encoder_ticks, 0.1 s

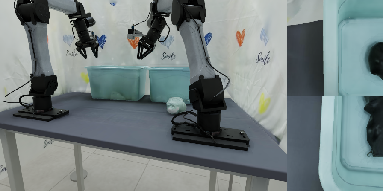R joints 35 117 124 -83 -27 -60, 308 2 231, -8 51 -86, 99 15 0, 67. L joints 2 88 92 -71 2 -4, 349 319 237, 40 -1 -92, 9 -99 6, 66. Camera -478 -276 214, 93 31 -21, 32 -95 0
2446,3375,3463,1105,1736,1363,67,2075,3049,3096,1245,2070,1998,66

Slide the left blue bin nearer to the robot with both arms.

2486,3361,3457,1146,1784,1429,66,2075,3049,3096,1245,2070,1998,66
